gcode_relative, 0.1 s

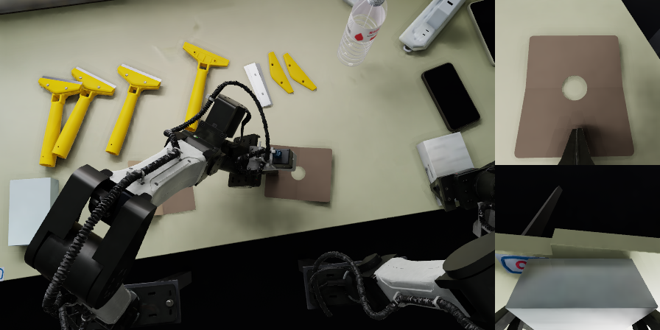R 179 -459 24, 25 5 -97, -18 98 1, 94. L 240 -86 15, -16 -72 -68, -98 21 1, 0. Camera 92 -19 796, 21 -2 -98, -10 -100 0

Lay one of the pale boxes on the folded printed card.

T1 G91 G1 X0.0 Y0.0 Z0.0 A0.4 B0.0 C0.0 S83.7
T2 G91 G1 X0.5 Y0.0 Z0.2
